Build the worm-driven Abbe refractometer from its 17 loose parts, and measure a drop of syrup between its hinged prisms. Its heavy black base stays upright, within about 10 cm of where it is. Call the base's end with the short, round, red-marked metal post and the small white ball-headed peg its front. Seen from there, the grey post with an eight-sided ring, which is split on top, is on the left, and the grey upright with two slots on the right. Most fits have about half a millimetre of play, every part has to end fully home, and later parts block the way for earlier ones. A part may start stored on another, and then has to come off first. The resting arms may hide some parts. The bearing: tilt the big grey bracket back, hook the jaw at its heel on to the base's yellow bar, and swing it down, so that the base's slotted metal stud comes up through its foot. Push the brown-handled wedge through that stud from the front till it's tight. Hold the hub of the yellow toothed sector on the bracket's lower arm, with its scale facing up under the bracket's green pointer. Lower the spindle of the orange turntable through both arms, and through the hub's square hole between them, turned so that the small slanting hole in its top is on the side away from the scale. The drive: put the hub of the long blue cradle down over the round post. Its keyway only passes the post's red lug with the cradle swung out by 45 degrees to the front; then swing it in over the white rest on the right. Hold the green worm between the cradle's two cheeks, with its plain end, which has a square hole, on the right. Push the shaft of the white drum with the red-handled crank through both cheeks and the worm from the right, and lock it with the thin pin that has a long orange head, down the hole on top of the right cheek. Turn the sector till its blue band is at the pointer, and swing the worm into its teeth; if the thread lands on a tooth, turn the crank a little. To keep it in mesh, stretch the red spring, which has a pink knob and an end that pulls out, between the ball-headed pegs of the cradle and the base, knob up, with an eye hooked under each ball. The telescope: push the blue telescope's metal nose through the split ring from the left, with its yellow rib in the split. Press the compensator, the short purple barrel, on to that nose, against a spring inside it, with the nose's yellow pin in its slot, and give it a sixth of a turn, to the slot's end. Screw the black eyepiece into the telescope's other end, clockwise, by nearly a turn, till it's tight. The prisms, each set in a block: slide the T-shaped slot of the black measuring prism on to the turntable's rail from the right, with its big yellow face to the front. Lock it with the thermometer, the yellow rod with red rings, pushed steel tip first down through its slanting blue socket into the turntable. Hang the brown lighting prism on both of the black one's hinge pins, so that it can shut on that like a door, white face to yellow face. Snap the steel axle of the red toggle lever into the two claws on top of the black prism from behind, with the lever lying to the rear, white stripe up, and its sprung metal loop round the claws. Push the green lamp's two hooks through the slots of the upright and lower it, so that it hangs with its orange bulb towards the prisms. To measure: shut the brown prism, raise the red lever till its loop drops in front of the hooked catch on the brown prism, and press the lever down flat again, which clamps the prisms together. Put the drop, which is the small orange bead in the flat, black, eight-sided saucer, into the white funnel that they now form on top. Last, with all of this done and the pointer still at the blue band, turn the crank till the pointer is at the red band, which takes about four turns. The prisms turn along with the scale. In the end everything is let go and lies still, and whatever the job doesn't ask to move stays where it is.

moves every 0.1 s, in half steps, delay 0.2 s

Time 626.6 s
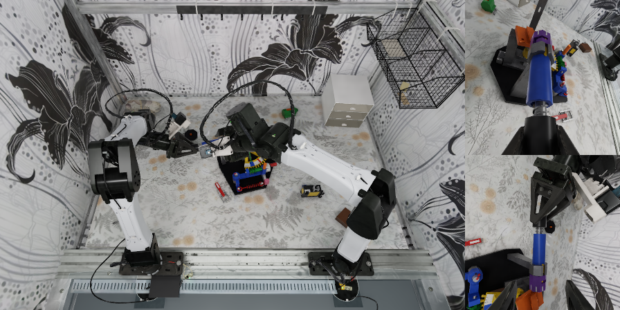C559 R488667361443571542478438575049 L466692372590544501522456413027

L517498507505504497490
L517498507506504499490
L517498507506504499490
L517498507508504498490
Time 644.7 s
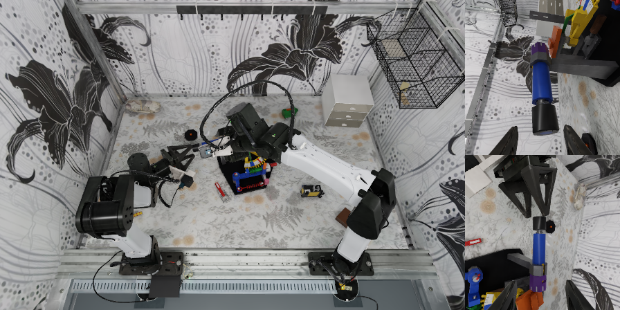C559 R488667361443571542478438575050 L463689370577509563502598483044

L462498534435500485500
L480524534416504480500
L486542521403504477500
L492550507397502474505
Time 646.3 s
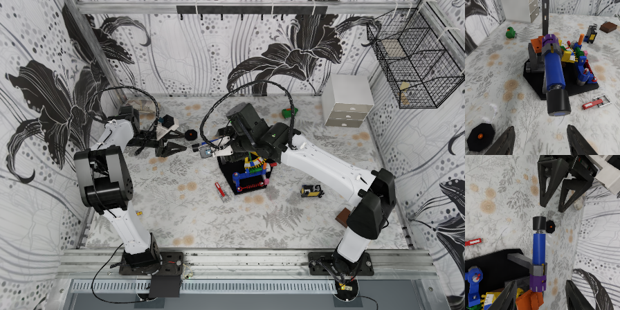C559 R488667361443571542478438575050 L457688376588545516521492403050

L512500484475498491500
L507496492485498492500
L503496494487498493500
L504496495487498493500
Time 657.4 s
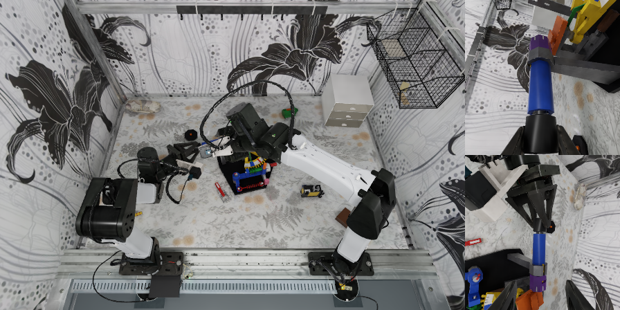C559 R488667361443571542478438575050 L467690374572515568506596472028

L503500505505498502490
L501500506505498502490
L501500506505498502490
L504500507505498502490
L504500507505498502490
L501500506505498502490
L500500504503498501490
L498500501500500500490
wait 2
L498498501500500500518
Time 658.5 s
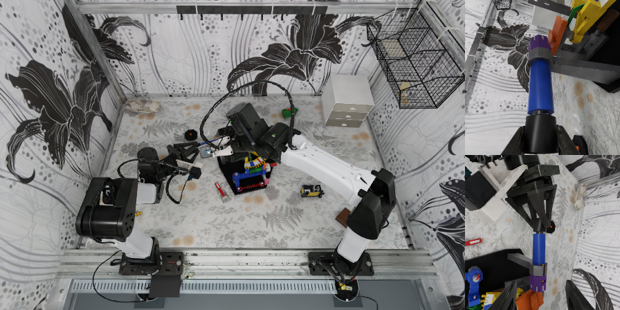C559 R488667361443571542478438575050 L467690374572515568506596472028

L500498500500500500518
L500498500500500500516
L497498506
L493500508
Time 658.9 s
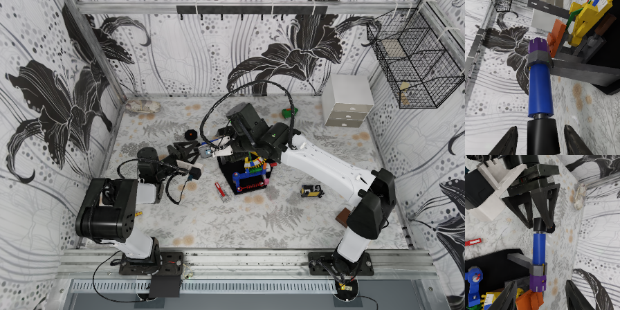C559 R488667361443571542478438575050 L468690373573515566506596471045

L494500510503494501500
L494498510503494501500
L492498511503494501500
L483498502503494501500
L477496496503494501500
L475496491503494501500
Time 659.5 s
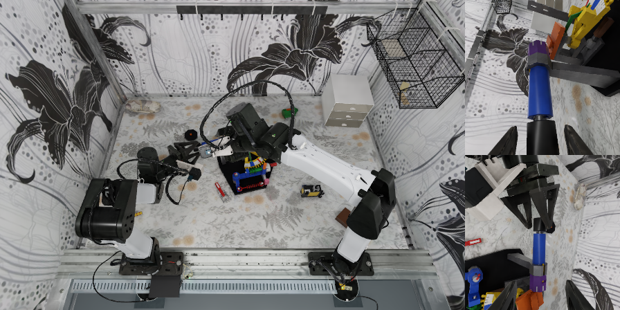C559 R488667361443571542478438575050 L468690373574515565506596471045

L471496493504492503500
L474498494504492503500
L475500496502494504500
L475502496501494502500
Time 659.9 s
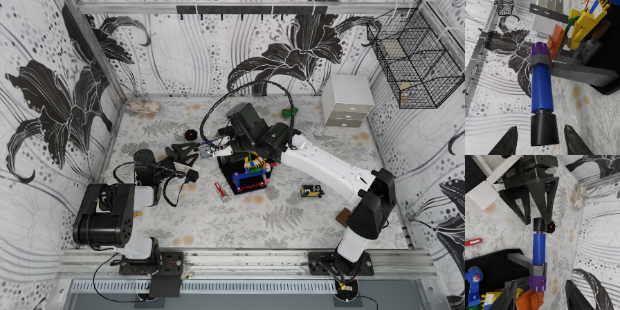C559 R488667361443571542478438575050 L466688370574515566506596472045

L475502496501494502500
L480504497501494502500
L485504501501494502500
L488504507502494504500
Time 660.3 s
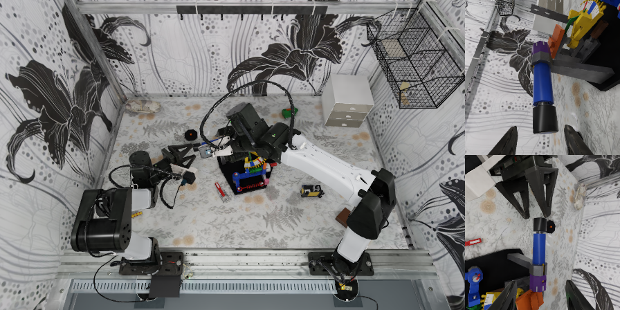C559 R488667361443571542478438575050 L464688369574514565506596472045

L488504507502492504500
L486504508502492504500
L487502509502492504500
L487504509501492502500
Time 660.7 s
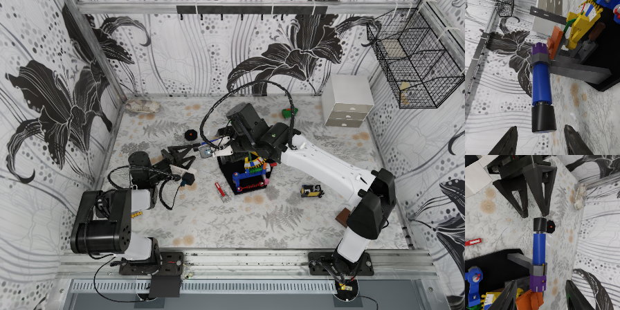C559 R488667361443571542478438575050 L464688368575515565506596472045

L487504509501492502500
L487502509504492503500
L487502509504492503500
L487502509503492501500
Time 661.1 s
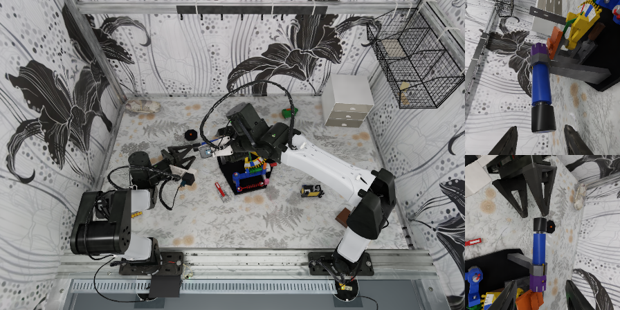C559 R488667361443571542478438575050 L464688368575515565506596471045

L485502510504492503500
L485502510504492503500
L486502512504492503500
L488502511504492503500
L488502511504492503500
L469488510496492502500
L450476509489492501500
L446464534467492498500
L456462561447494495500
L470484566427494492500
L477514554412494489500
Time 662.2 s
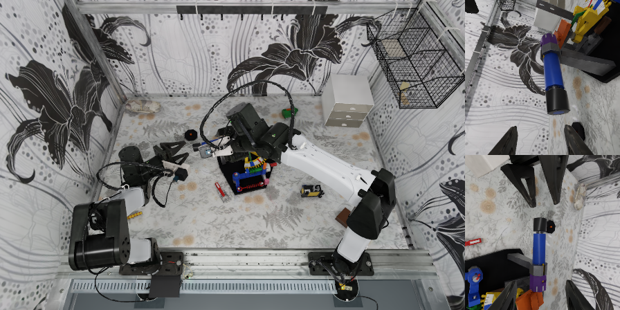C559 R488667361443571542478438575050 L458679373573519565507593465045

L485544531401494490505
L489550517398494489505
L494544501402494492500
L495540491403494494500
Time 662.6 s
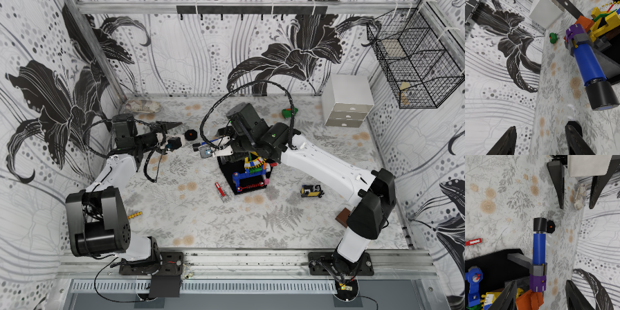C559 R488667361443571542478438575050 L456676383575537555512573433049

L500540479404496495500
L501540472404496495500
L503544460403498498500
L507542451404498500500
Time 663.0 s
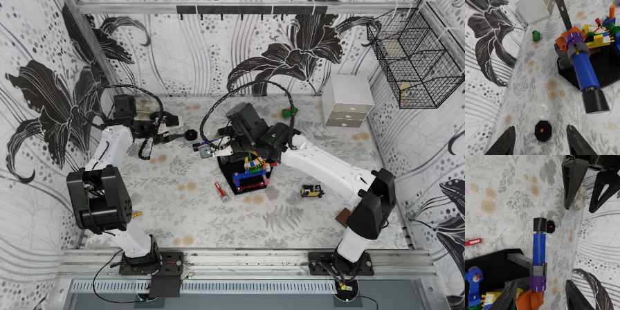C559 R488667361443571542478438575050 L456676385577552537516540410049

L512546443405500501500
L516548437408502502500
L517552443422502504500
L515554448438500504500
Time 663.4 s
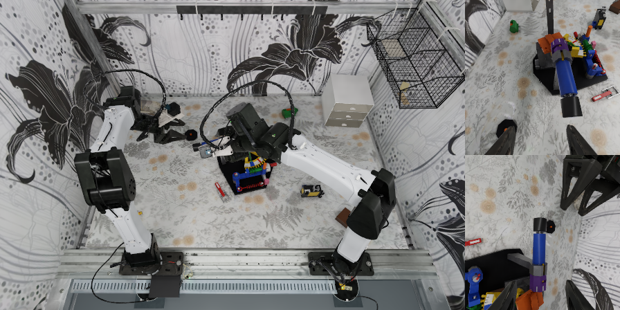C559 R488667361443571542478438575050 L458679381579560513516501401049

L513546461458500507500
L510540476473500505500
L503538485481500506500
L498536488483500507500
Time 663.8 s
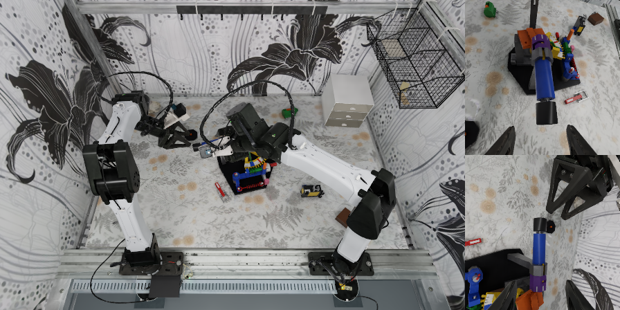C559 R488667361443571542478438575050 L462683376580560501515481403049

L494530494488500507500
L494528494488500507500
L494528494488500507500
L494528494489500506500
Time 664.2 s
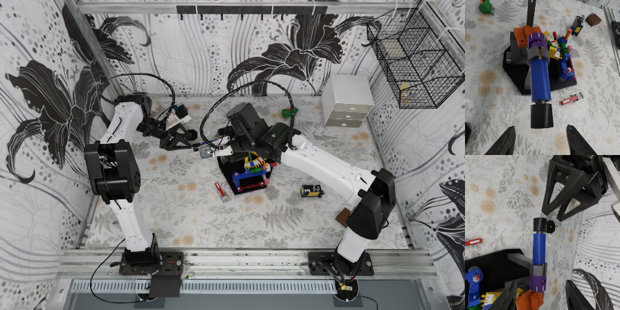C559 R488667361443571542478438575050 L462684375580560499515479404049

L494528494490500507500
L494528494490502507500
L494526497492502507500
L494526497492502507500
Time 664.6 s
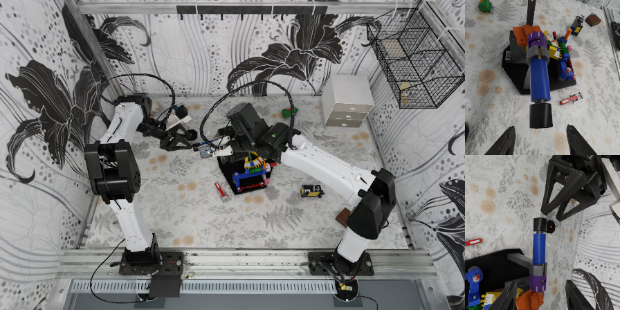C559 R488667361443571542478438575050 L462684375580560499516478404049

L494526497492500507500
L494526497492500507500
L494526497492502507500
L494524497492502507500
L494524497492502507500
L494522497492502507500
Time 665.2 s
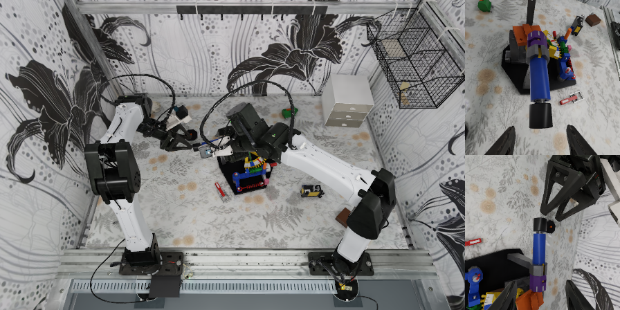C559 R488667361443571542478438575050 L462684375580560499516477404049

L494524497492502507500
L494524497492502507500
L494522497492502507500
L494522497492502507500
L494524497492502507500
L494524497492502507500
L494524497492502507500
L494522497492502507500
L494522497492502507500
L494522497492500507500
L494520497492500507500
L495518498493500504500
L495518498493502504500
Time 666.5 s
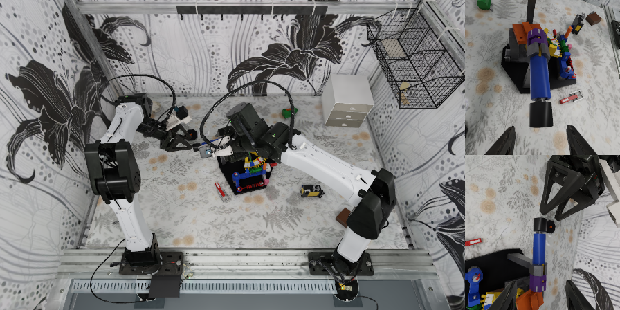C559 R488667361443571542478438575050 L462685375579561499516477404049

L496518497493502504500
L496518497493500504500
L496516497493500504500
L496516497493500504500
L496516497494500506500
L496516497494500506500
L496516497494502506500
L495516498496502505500
L495514498495500503500
L495514498495500503500
L495514498493500504500
L495514498495500503500
L495514498495500503500
L496514497495500503500
L495516498493500504500
L495514498493500504500
L495516498493500504500
L495514498495500503500
L495514498495500503500
L495514498495500503500
L495514498495500503500
L495514498493500504500
L495514498495500503500
L496512497495500503500
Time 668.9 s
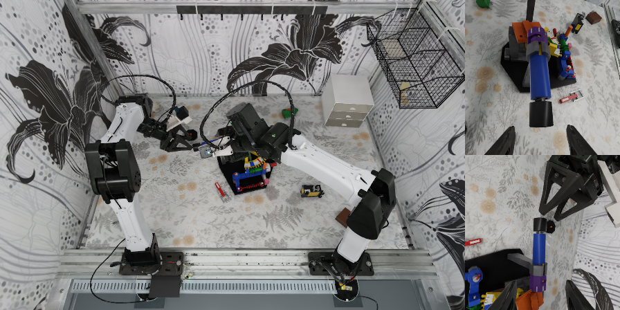C559 R488667361443571542478438575050 L462686375579561498516476404049

L496508497
L496508497
L496508497
L496508497
L498508496
L499506498
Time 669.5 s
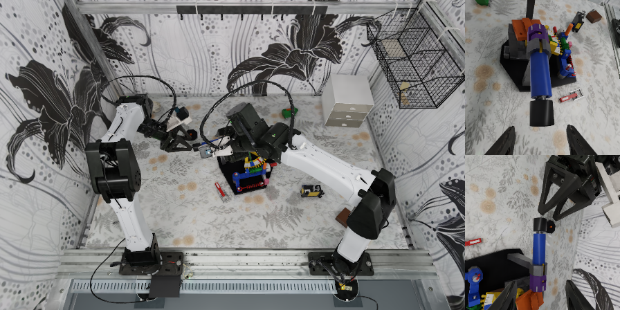C559 R488667361443571542478438575050 L462686375579562498516476404049

L499506498
L497506499
L497506499
L499506498
L499506498
L499504498
L496506497
L497506499
L499506498
L499506498
L499506498
L497504499
L497506499
L497506499
L499506498
L499504498
L499504498
L497504499
L497504499
L499504498
L499504498
L499504498
L497504499
L497506499
L497504499
L499504498
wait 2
L508512498
L517520498
L521524497498498501500
L523520501
L519512506
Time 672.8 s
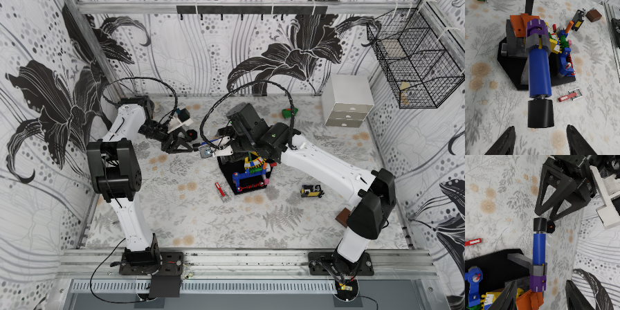C559 R488667361443571542478438575050 L464690373578562495516472405049

L516504509507498501500
L514498508507498501500
L515498508509498500500
L516498505509498500500
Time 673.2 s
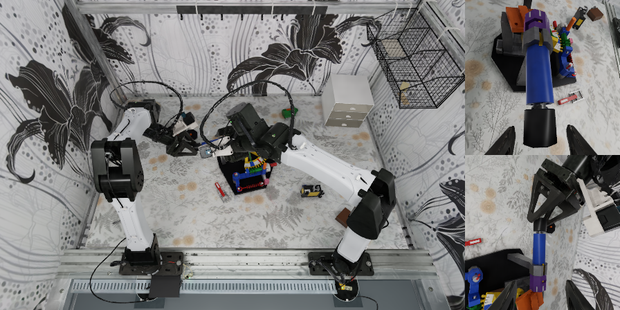C559 R488667361443571542478438575050 L466693373578562495517471406049

L514496504509500500500
L510486506509500500500
L506482506511500499500
L504480507511500499500
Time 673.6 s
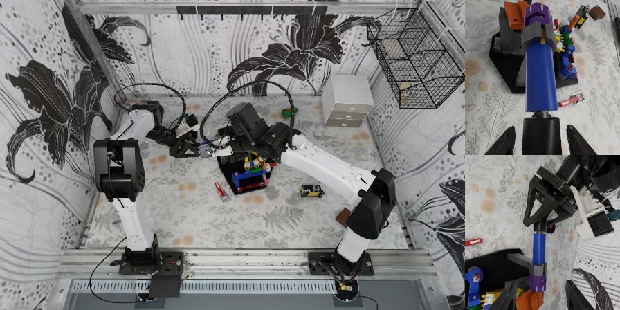C559 R488667361443571542478438575050 L468695373578563495517470406049

L503482505511500499500
L505480504509500500500
L505480504509500500500
L504480503509500500500
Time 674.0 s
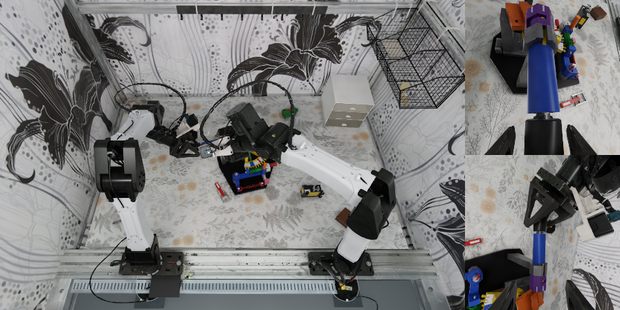C559 R488667361443571542478438575050 L468695374578563495518471406049

L504480503509500500500
L504480503509500500500
L504480503511500499500
L504480503511500499500
L504480503511500499500
L504480503509502500500
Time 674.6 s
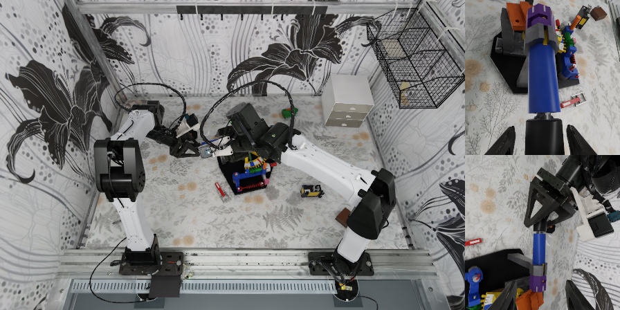C559 R488667361443571542478438575050 L468696374578563495518470406049

L504480503509502500500
L504480503509502500500
L504480503509502500500
L504480503509502500500
L504480503509502500500
L504480503509502500500
L502482504508500498500
L502488504506500499500
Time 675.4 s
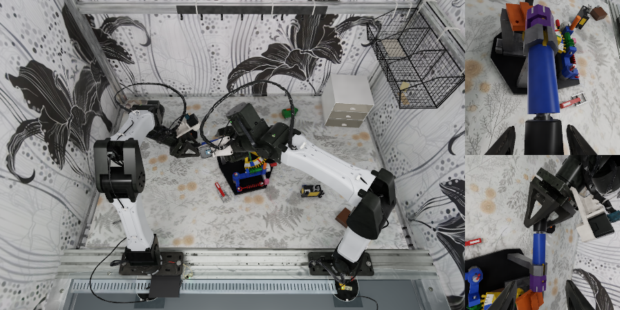C559 R488667361443571542478438575050 L468695373578563496518472406049

L502496504
hold
L500500504
hold
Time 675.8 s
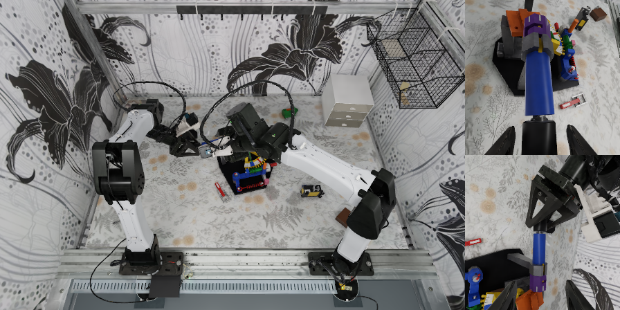C559 R488667361443571542478438575050 L468693374578563497518473405049

hold
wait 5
L501500502500500500460
L500500500500500500460
L500500500499500498469
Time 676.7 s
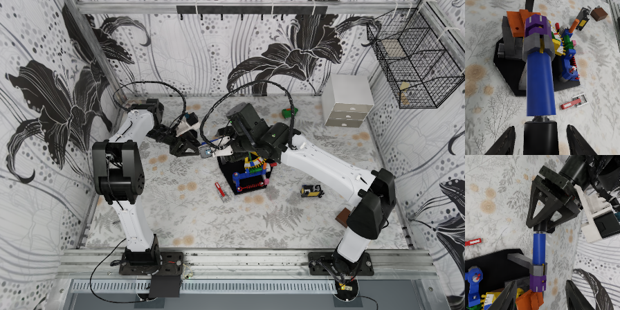C559 R488667361443571542478438575050 L468693374578563497518474405030

L500500500499500498473
L500500500500500500473
L500500500500500500473
hold
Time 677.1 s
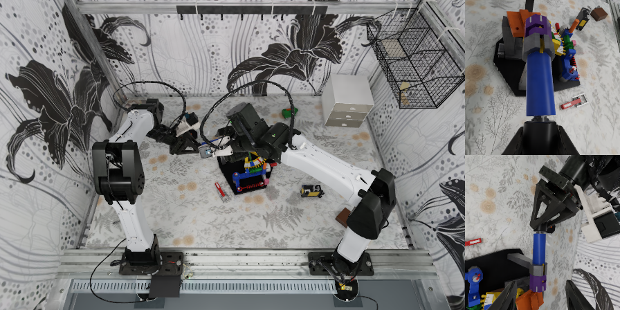C559 R488667361443571542478438575050 L468693374578563497518474405027

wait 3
L504496503515496510490
L505494504529492523490
L506494506547490527490
L503496510558492523490
L504500511561496517490
L507500512562498514490
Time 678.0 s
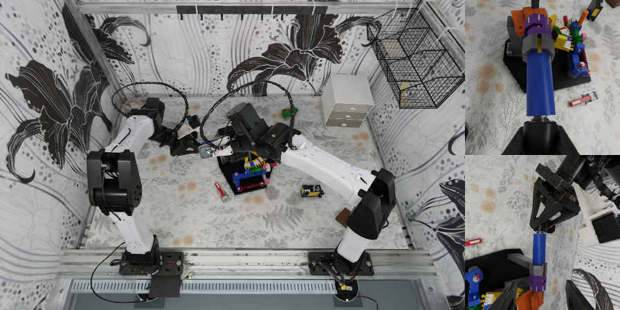C559 R488667361443571542478438575050 L468692374569571514523497403027

L508498514562498514490
L508498514564500513490
L507498512564500513490
L507496512565500515490
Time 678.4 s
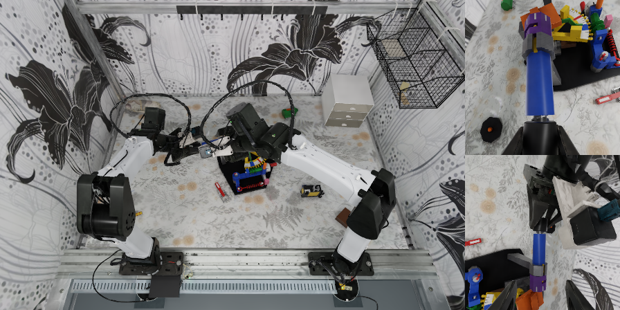C559 R488667361443571542478438575050 L468692374563568538522531407027

L508494514568500516490
L507494512568502516490
L506496511568502516490
L506496511568502516490
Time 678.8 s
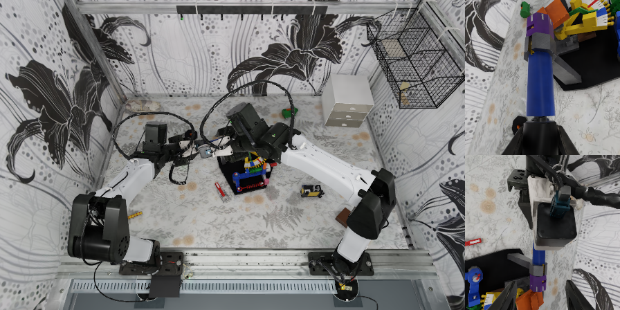C559 R488667361443571542478438575050 L468691375558557559520560423027

L507494510569502517490
L507492510570502519490
L505492509571500518490
L504492507571500518490
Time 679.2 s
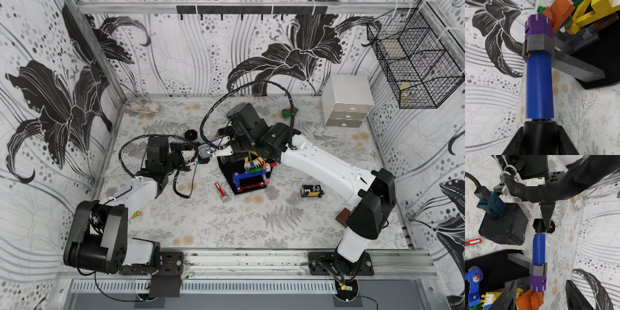C559 R488667361443571542478438575050 L468691375555539574513583447027

L504492507552500513490
L504492503533500507490
L504494503516500505490
L504496500510500501490
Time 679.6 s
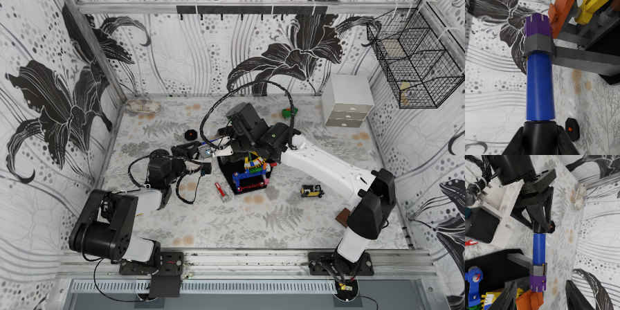C559 R488667361443571542478438575050 L468690376553522582507595470027

L504498500507498501490
L504498500506498499490
hold
hold
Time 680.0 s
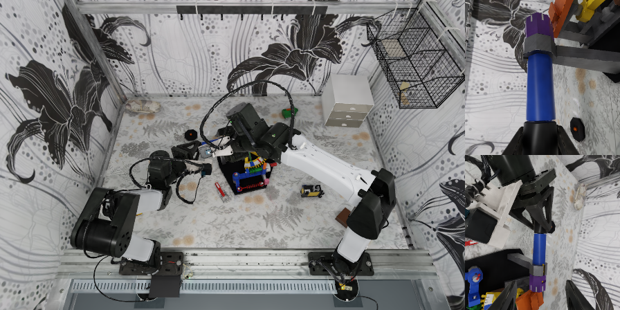C559 R488667361443571542478438575050 L468690376553521582505596473027

hold
hold
hold
hold
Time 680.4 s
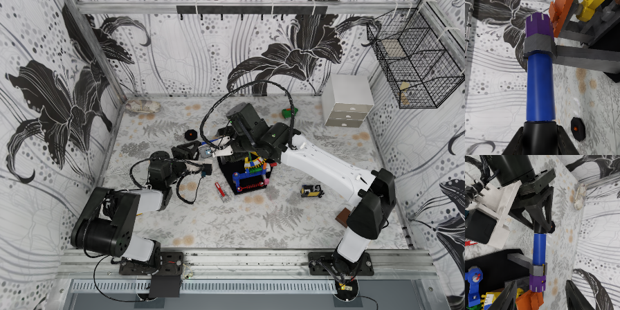C559 R488667361443571542478438575050 L468690376552520583505596474027

hold
hold
hold
hold
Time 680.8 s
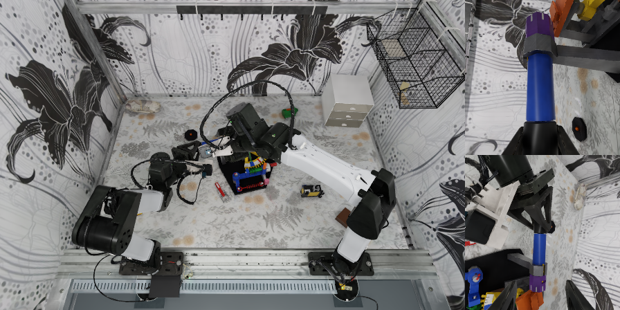C559 R488667361443571542478438575050 L468690376552519583506597475027

L500500500500500500518
L498500501500500500518
L498500501500500500516
L490502503
L483500493
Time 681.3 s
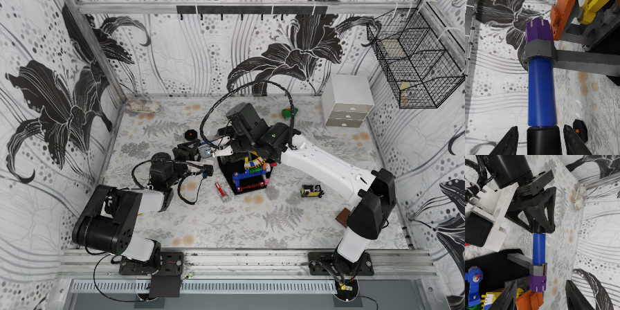C559 R488667361443571542478438575050 L470690376553518583505597476044

L476500486
L477500478
L474498478
L478502480
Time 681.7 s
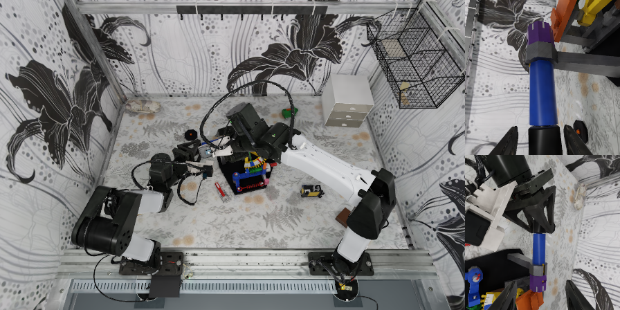C559 R488667361443571542478438575050 L469689374553517583506597476044

L476506481495496503500
L478508480495496503500
L476508481495496503500
L479510486495498503500
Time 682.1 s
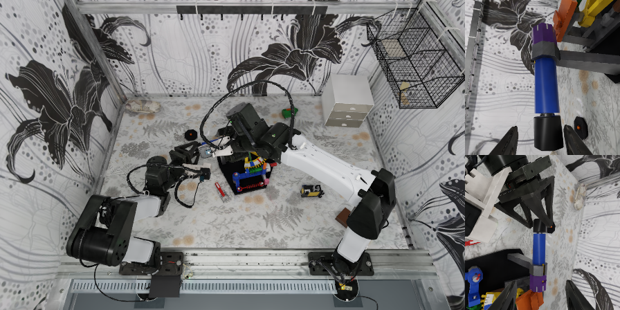C559 R488667361443571542478438575050 L467688372553516583506597477044

L482512492495498503500
L485512494495498503500
L488512495495498503500
L488512495495496503500
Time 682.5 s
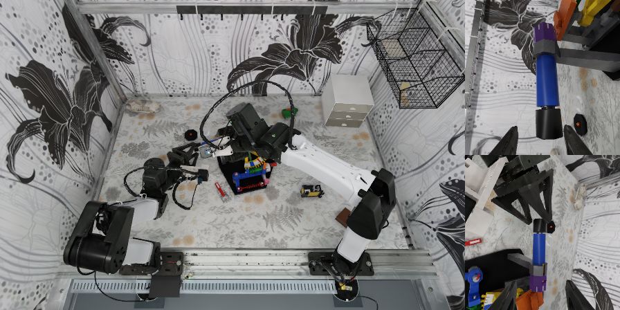C559 R488667361443571542478438575050 L466687370554516583506597477044

L486510496495496503500
L486510496495496503500
L486510496495496503500
L486510496
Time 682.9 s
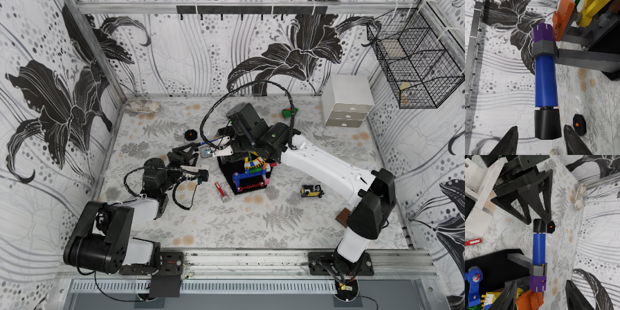C559 R488667361443571542478438575050 L466688370554517583506597477044

L486508496
L486508496
L486508496
L487508498
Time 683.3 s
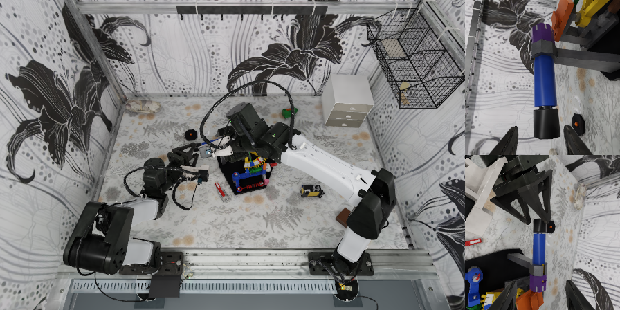C559 R488667361443571542478438575050 L466688370554517583506597476044

L487508498
L475498491486498503500
L463488482477500503500
L463488495455506502500
L475502509436512500500
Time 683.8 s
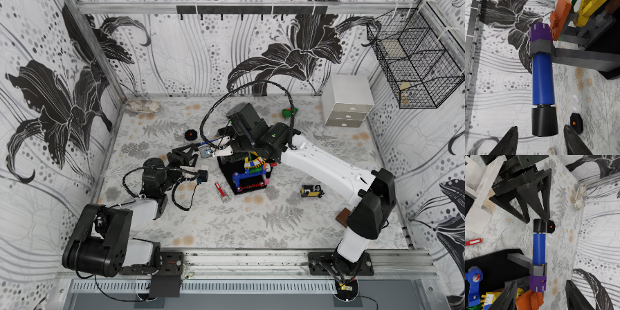C559 R488667361443571542478438575050 L464687369553520583506596473044

L485534510416516496500
L489560492404518491500
L489568472398516485500
L490556460400516479500
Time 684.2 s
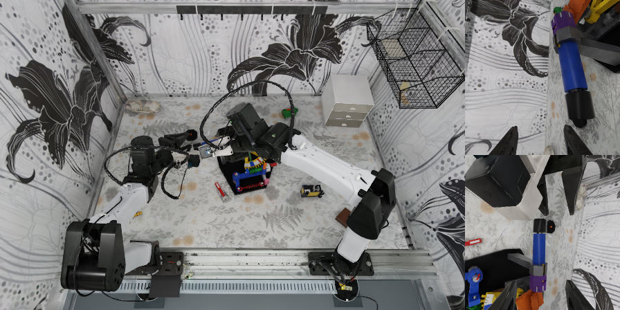C559 R488667361443571542478438575050 L461681376557538573505587451044

L493536454403512473506
L493522449406510469506
L495512446409508463505
L497502445410506460500
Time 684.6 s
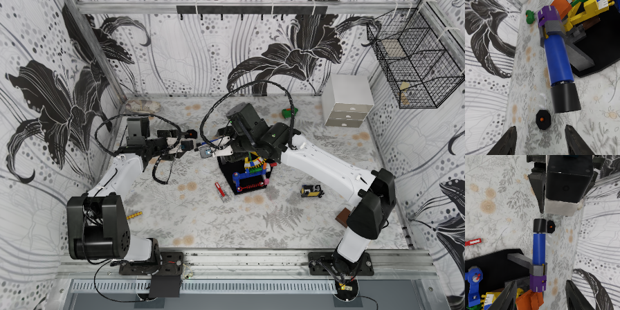C559 R488667361443571542478438575050 L459686377565558549509558419049

L498494446412502455500
L498484451412498452500
L499480457416494450500
L501480463417490447500
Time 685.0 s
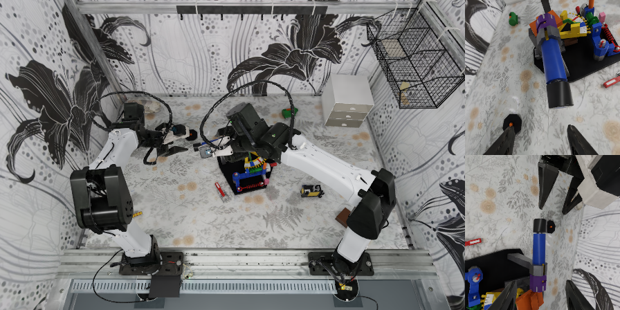C559 R488667361443571542478438575050 L457687377575560526515523404050

L511490466429490454500
L520496471441490459500
L526494472459492470500
L525490479470494478500
